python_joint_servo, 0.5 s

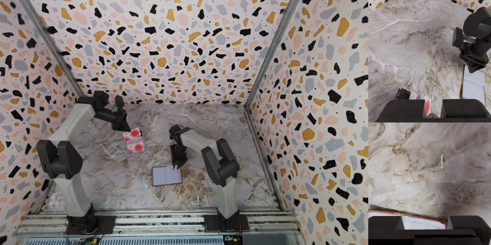R joints 32 114 80 -51 -15 26, 259 -72 25, -6 25 -97, 10 -96 -26, 20. L joints -3 114 110 -70 47 48, 398 175 177, 13 -74 -66, -88 -40 28, 0. Camera -123 -90 870, 64 -3 -77, -2 -100 2
right.servo_j([0.558, 1.982, 1.394, -0.897, -0.253, 0.453])
right.gripper.move(0.020)
left.servo_j([-0.059, 1.995, 1.918, -1.227, 0.826, 0.839])
left.gripper.move(0.000)

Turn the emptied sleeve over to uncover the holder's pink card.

right.servo_j([0.552, 1.968, 1.360, -0.865, -0.251, 0.432])
right.gripper.move(0.022)
left.servo_j([-0.087, 2.176, 2.094, -1.416, 0.743, 1.091])
